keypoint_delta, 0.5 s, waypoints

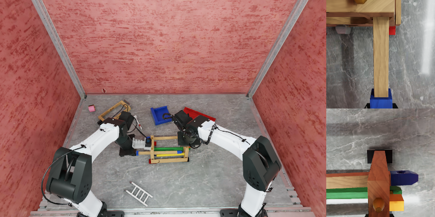R 125 786 424, -1 97 26, 100 0 3, 16. L -134 797 372, 26 97 -1, 3 -2 -100, 16. Camera 885, 1 77 64, 100 -1 0

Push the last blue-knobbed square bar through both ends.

R500501500515500499483500499 L507500507500501520501499488
